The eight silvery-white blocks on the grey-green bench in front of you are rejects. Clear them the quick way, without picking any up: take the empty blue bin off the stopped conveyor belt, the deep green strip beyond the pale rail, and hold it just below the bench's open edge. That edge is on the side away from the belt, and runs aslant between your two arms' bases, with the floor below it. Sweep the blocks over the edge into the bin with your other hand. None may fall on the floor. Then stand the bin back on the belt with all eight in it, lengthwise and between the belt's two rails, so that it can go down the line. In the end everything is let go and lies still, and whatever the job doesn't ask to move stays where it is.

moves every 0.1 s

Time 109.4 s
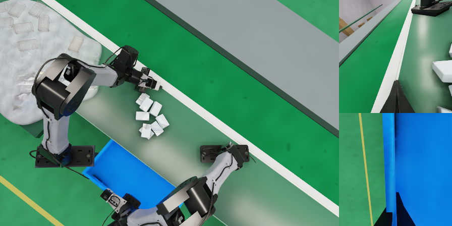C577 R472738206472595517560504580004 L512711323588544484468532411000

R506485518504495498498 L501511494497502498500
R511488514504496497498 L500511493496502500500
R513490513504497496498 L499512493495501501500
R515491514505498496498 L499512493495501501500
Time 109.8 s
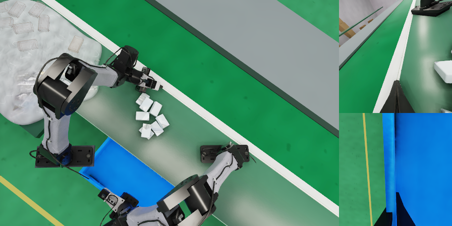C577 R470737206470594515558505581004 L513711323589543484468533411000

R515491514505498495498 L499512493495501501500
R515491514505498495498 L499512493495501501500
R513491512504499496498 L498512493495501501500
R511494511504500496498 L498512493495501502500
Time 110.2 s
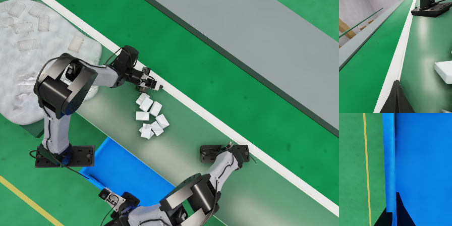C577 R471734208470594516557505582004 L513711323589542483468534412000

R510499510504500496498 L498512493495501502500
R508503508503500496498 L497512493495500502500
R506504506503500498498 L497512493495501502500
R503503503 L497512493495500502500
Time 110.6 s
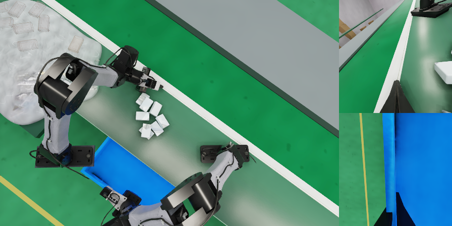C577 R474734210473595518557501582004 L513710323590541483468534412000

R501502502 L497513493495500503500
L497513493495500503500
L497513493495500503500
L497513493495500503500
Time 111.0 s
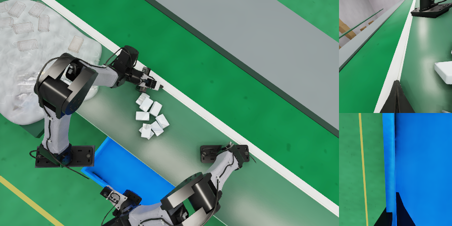C577 R474734210473594519557500582004 L513710323590541483468534412000

L497513493495500503500
L497513493495500503500
R500501499 L497513493495500503500
L497513493495500503500
L497513493495500503500
R500501498 L497513493495500503500
L497513493495500503500
L497513493495500503500
L497513493495500503500
L497500493495500503500
L497488493495500503500
L497488493495500503500
L497488494496500502500
L497488486
L496489478
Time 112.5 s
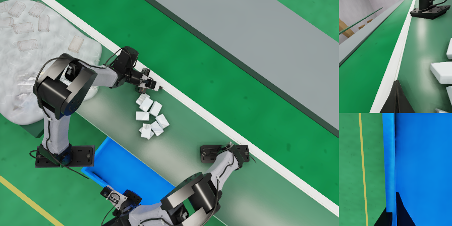C577 R474734210473594519557500582004 L512711322589542482467531411000

L495489467499501501500
L497489465500502500500
L497489465501504499500
L497488466502506499500
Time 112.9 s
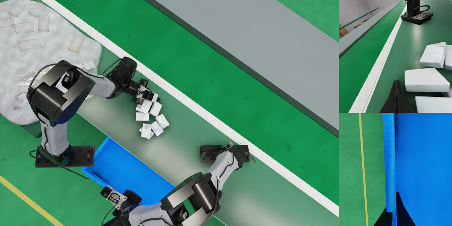C577 R474734210473594519557500582004 L510711308587543477463527411000

L497488466502507498500
L496488464503509498500
L496488462503510498500
L496488461503511497500
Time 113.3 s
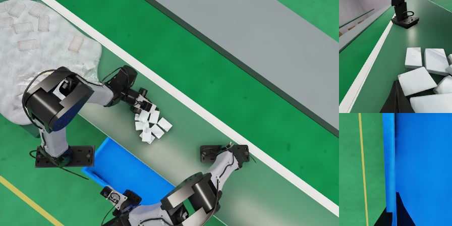C577 R474734210473594519557500582004 L508711297585544470456526414000

L495488459502511497500
L494488458502511497500
L494488458502511497500
L495488458502512497500
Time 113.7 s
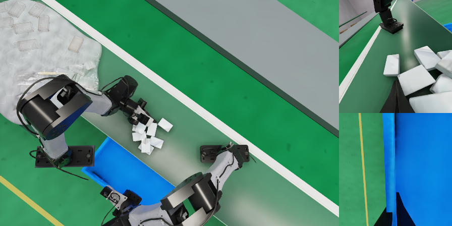C577 R474734210473594519557500582004 L506711286582544463449526418000

L495488459502511496500
L495488460502511496500
L495488461502511496500
L496487462502511496500
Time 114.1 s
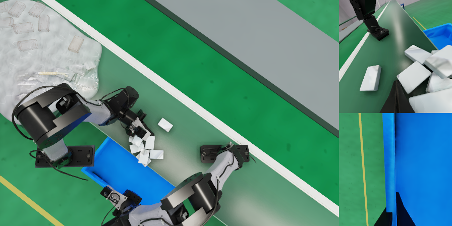C577 R474734210473594519557500582004 L504711273577545454440525424000

L496488462502511495500
L496488462502510495500
L497488463503510495500
L497487464502509495500
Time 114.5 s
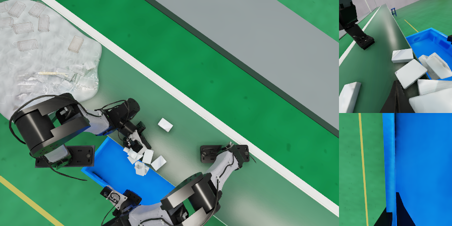C577 R474734210473594519557500582004 L501711257570544444430525433000

L498488466502508496500
L499488468502507496500
L501488468502507495500
L501488468502507495500
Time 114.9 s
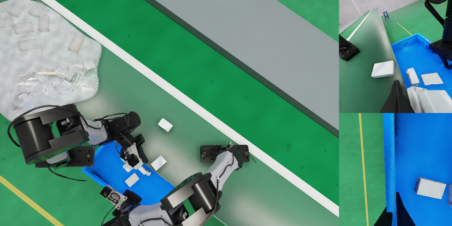C577 R474734210473594519558500582004 L498711244563544436423525442000

L502483471502506495500
L502479473502505495500
R499498501 L505459486502502495500
R499498501 L507442497502500495500
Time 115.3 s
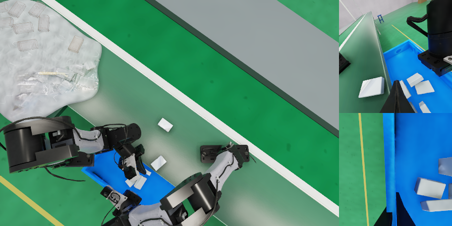C577 R474735210473594518558501582004 L498705235559543431419528448000

R500498501 L514442523501494496500
L518454541500491500500
L520479560498487505500
L520491566497488505500
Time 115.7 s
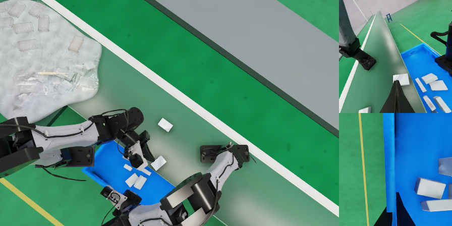C577 R474735210473594518558501582004 L506692251569543441428532439000

R500498501 L522496568497489503500
L524494569498489500500
L526489570499490498500
L528487571499490496500
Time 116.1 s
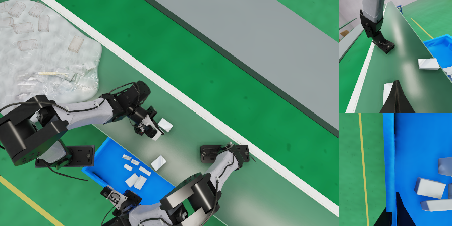C577 R474735210473594518558501582004 L515695275576545453438528427000

L528487570499490496500
L526488568499489497500
L522487558499491497500
L519487550498491498500
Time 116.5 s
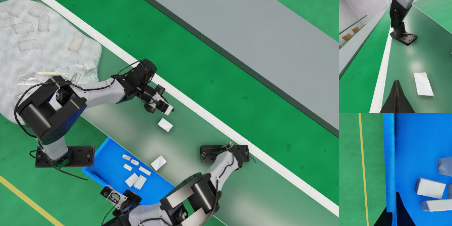C577 R474735210473594519557500582004 L523694296582544463448531420000

L513488535498493499500
L509490525498495500500
L505490516498497500500
L503491511
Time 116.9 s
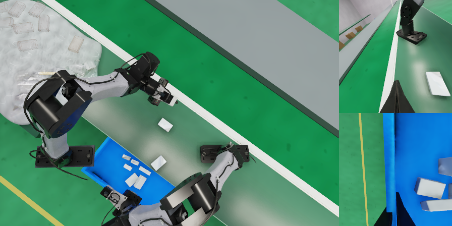C577 R474735210473594519557500582004 L526694302583543465451530418000

L500491509
L500491507
L500491508
L501491508
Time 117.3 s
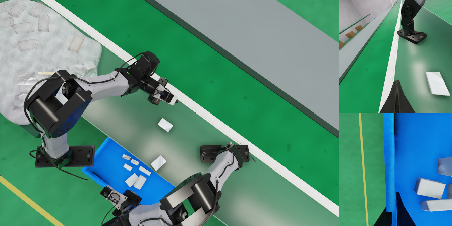C577 R474735210473594519557500582004 L526694303583543465451529418000

L501491507
L500494503
L500496500
L500497499
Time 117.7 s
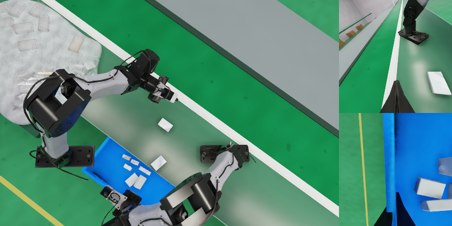C577 R474735210473594519557500582004 L526693304584543466452528417000

L500496500
L500496500
L500496500
L501496500
L501496500
L501496500
L501496500
L501496500
L501496500
L500497500
L500497500
L500497500
L500497500
L500497500
L500497500
hold
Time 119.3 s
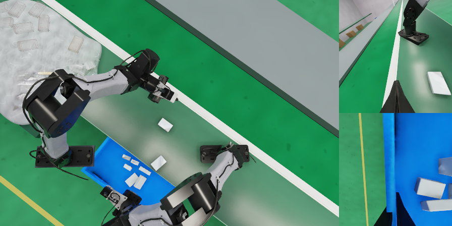C577 R474735210473594519557500582004 L526692304584543466452528417000

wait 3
L504503491500502499500
L507505483500505499500
L513511468501509499500
L517518454500513500500
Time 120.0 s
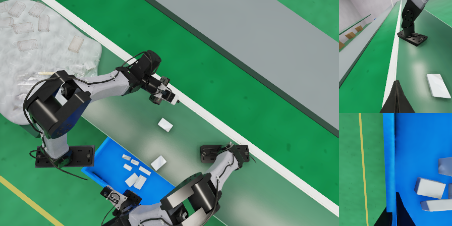C577 R474735210473594519557500582004 L528692301583543463449529419000

L516528456500513500500
L510540465499510501500
L502550480499505502500
L498557487498503503500
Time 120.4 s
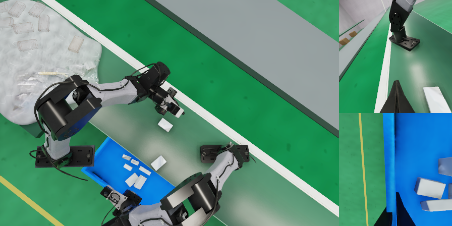C577 R474735210473594519557500582004 L533697291580542456442530424000

L497548491499502502500
L498539493
L497529492
L497524492
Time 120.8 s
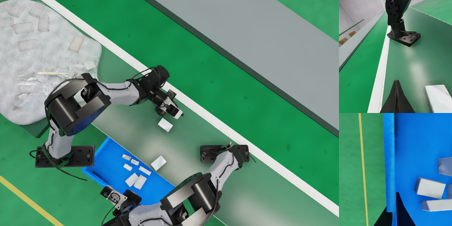C577 R474735210473594519557500582004 L533702292580541456442531424000

L496524491
L495524491498501503500
L493525481498501504500
L490526470498501504500
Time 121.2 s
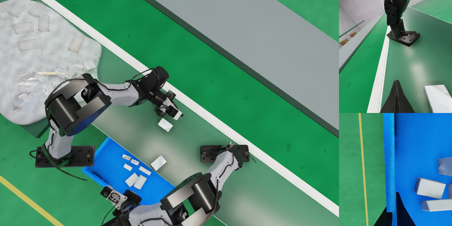C577 R474735210473594519557500582004 L532704290580541455442531425000

L490523461498501504500
L493515461
L496506465
L497498468503496499500
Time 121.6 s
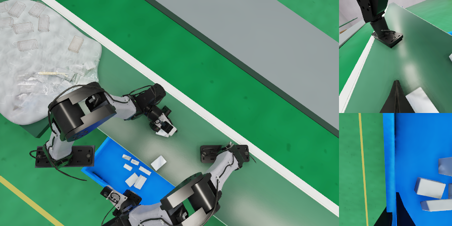C577 R474735210473594519557500582004 L527711275575543450437525426000

L499493470504496498500
L500492471504495497500
L500494471504495498500
L499496470503494498500
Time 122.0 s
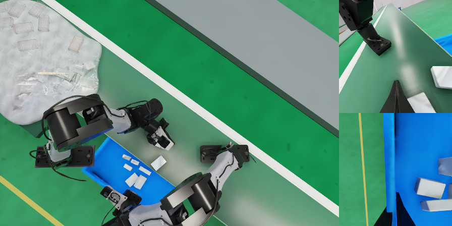C577 R474735210473594519557500582004 L525710264575543449436526428000

L499495471503494498500
L499494471503493498500
L500493472503493497500
L500493472503493497500
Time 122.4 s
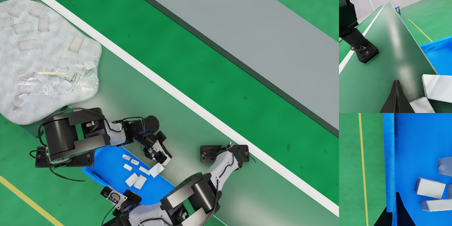C577 R474735210473594519557500582004 L522710251574544449435525428000

L500494473503493497500
L500493473503492497500
L500492473503492496500
L500492473502492496500
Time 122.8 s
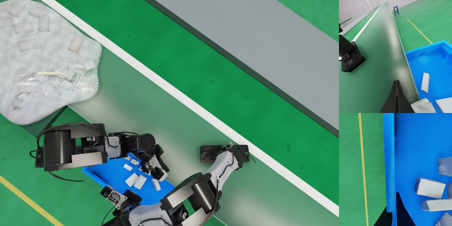C577 R474735210473594519557500582004 L519711236573545448434526429000

L501492474502491496500
L501492475502491496500
L502482480502491496500
L503472486501491496500
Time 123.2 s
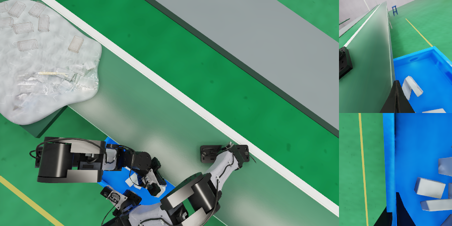C577 R474735210473594519557500582004 L517709224573545448434527430000

L504453502501490496500
L501446514501491499500
L492462541499487505500
L485482563496484511500
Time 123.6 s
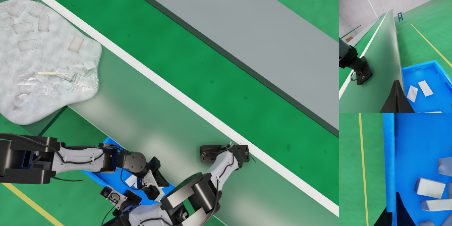C577 R474734210473594519557500582004 L518690230580538454442531425000

L480497576493484513500
L474507576491486515500
L471510572491489514500
L471507569491491512500
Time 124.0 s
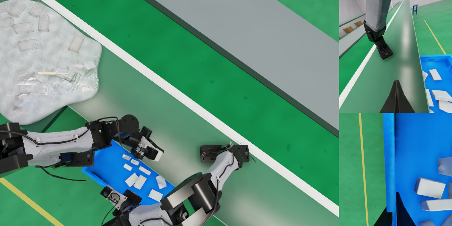C577 R474734210473594519557500582004 L511689259584544469457518411000

L474500568491492510500
L476494568491493508500
L476496565491494508500
L475503561489495510500
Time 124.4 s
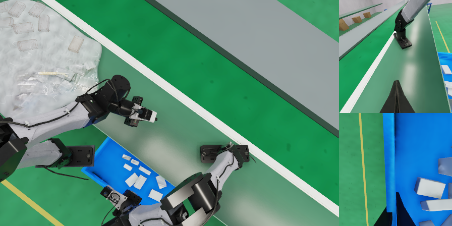C577 R474734210473594519557500582004 L506685283586546478469512406000

L478509548489496510500
L481509536489497509500
L486508519491500507500
L490508511492500505500
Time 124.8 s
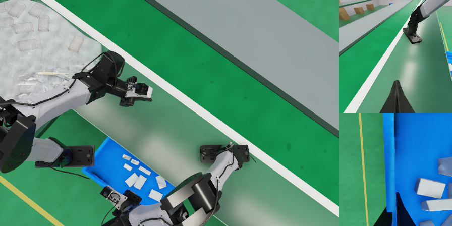C577 R474734210473594519557500582004 L500685301584550481477503403000

L493508502494501504500
L495508498495501503500
L498506497496502503500
L498505499497501502500
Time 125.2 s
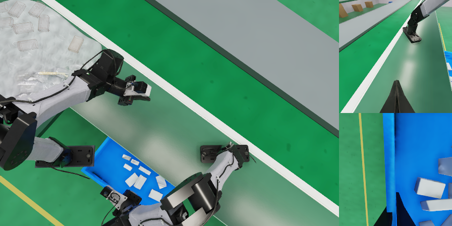C577 R474734210473594519557500582004 L499685301584551480476501403000

L499505499497501502500
L499506499497501502500
L499505499498501502500
L499502500
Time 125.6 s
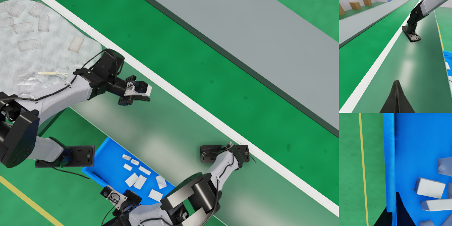C577 R474734210473594519557500582004 L499686301583552478475498403000

hold
hold
hold
hold
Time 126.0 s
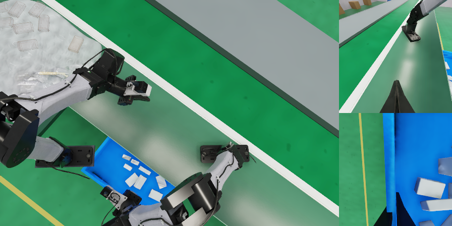C577 R474734210473594519557500582004 L499686301582552478475498403000

R503501490 L489496502499494501500
R506501480 L477491505498489503500
R510501468 L453482509497477506500
R513501456 L433475509496469509500
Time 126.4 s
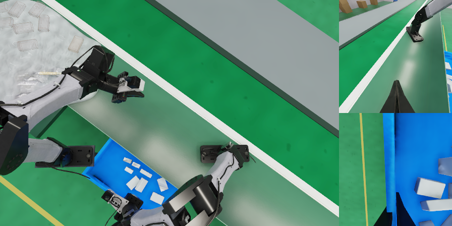C577 R475733205472594518556500583004 L491681305584552488487498401000

R513502454 L421474509494462513500
R514508459500503499497 L417479509491460515500
R514513474502504497497 L415487506487459516500
R513515487503505496497 L414489506485458516500
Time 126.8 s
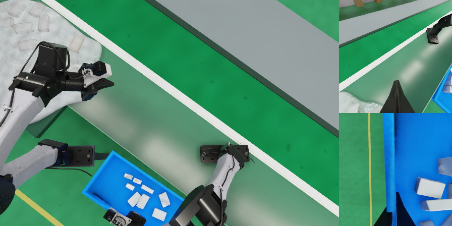C577 R478731190469594515555505584004 L465670311578559520528496404000

R510502498503504496497 L415482507487458516500
R507488502503504496498 L416478507489459515500
R504464502503502497497 L417478504489460515500
R501442500 L418480503488460514500
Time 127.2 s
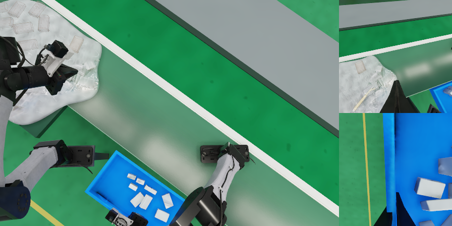C577 R480729191474595519557499582004 L438660317556569545566495425000

R500422498 L429484501489465513500
R499410498 L440489500490470511500
R501409500 L458498498490478508500
R505416504 L468501497492483506500
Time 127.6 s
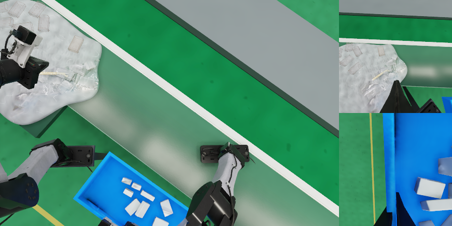C577 R477704189470594516556504582004 L422654318537576553584497446000

R515440527503501497497 L481502497494489505500
R522460547505501496497 L487502497496492505500
R527478569506500495497 L491502498498494504500
R523489585507500496498 L492502498498495504500
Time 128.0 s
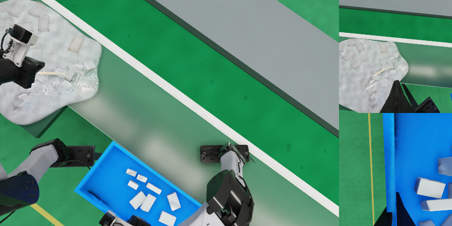C577 R483692197471594518557502582004 L419654318534578552586496450000

R512494589505499498498 L493502499499495504500
R501495583503497501498 L493502499499495504500
R490494576500496504498 L494501499499496503500
R484495573499494505498 L496500499500498502500
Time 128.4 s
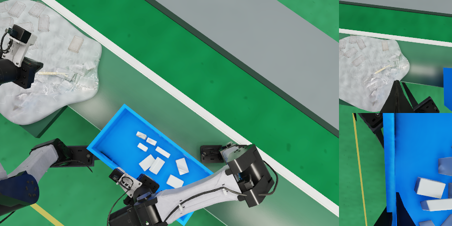C577 R489692229478594525560493580004 L418655318531580552588497453000

R488496572498494505498 L498499500
R492497571498493504498
R501498569497492504498 L500498500
R505497568497492505498 L501498500
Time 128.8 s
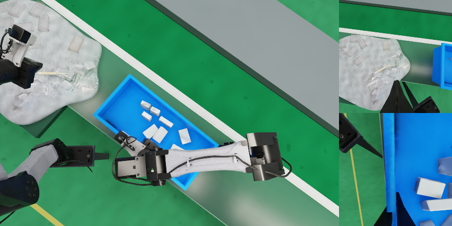C577 R492692257479594526561492578004 L417655318529580552588498453000

R508497568497492506497
R507496568498491507498
R504496569499491508498
R502495571500490509497
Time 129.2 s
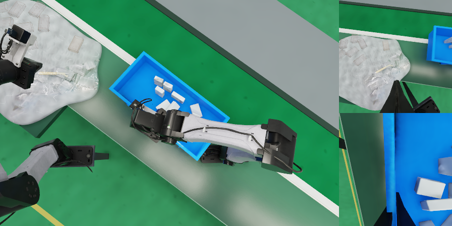C577 R503693282483596523562492578004 L417655317529580552588498453000

R500494573501490510497
R500493576502490511498
R498492579503490512498
R495493583503490512498
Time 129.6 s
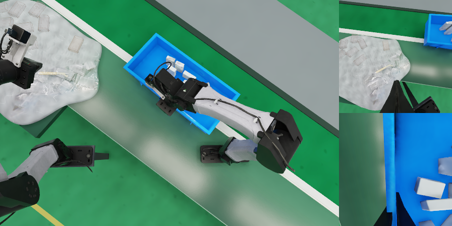C577 R515694304485597520562494578004 L417655317529580552588498453000

R491492588504490513498
R489489592506490514498
R488490585508490513497
R488494577508491513497
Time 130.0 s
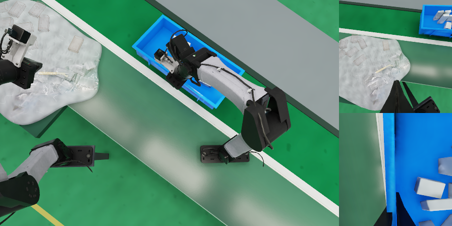C577 R523696329483597517561496579004 L417655317529580552588498453000

R483507555507492512497
R478517539507493512497
R474519528508494512497
R472518527509495513498
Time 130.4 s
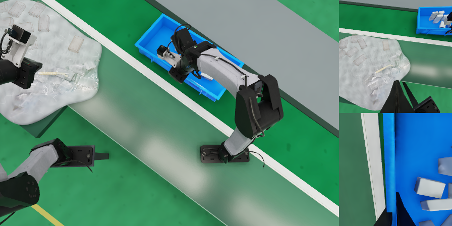C577 R526702335484598514558498581004 L417655317529580552588498453000

R471514527509496514497
R472513527509497513498
R473513523508497513498
R475514521507498512497
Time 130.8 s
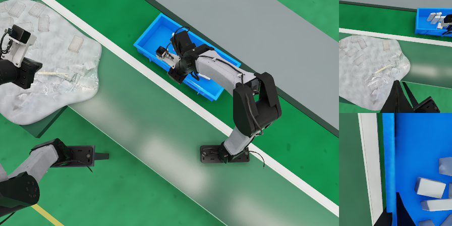C577 R524706336482597517557497582004 L417655317529580552588498453000

R476511521507498511497
R476509521506498511497
R477507520506498511497
R477506520506498511497
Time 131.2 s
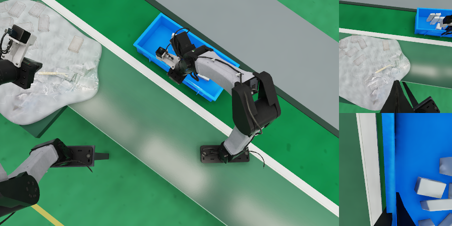C577 R524707337481597517557496582004 L417655317529580552588498453000

R477505519506498511497
R477505519506498511498
R478503518506498510497
R481499517506498509497
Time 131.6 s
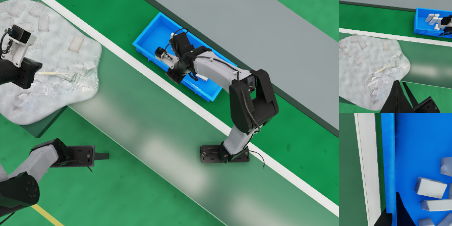C577 R523709338480596517557497582004 L417655318529580552588498453000

R483497516506498508498
R483497516506498508540
R483497516506498508540
R484498513504499508533
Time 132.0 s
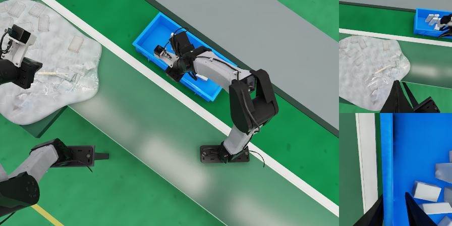C577 R522708340478595521556495583042 L418655318529580552588498453000

R488500507501500506509
R491500503500500505505
R494499501499500504500
R496498500
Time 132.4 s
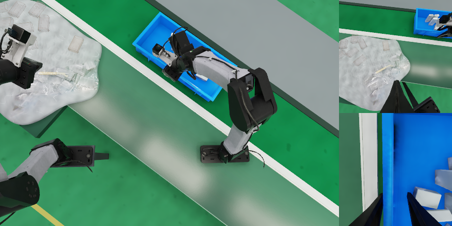C577 R519708342473594523555496583050 L418655318529580552588498453000

R498499499
R504488496
R509478493
R519454487
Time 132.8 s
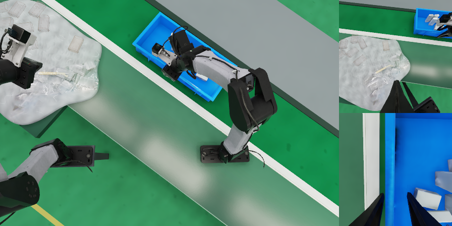C577 R518708342472593522555497584050 L418655318529580552588498453000

R528430481
R546420479501507501500
R559424475501513502500
R572442470498517502500
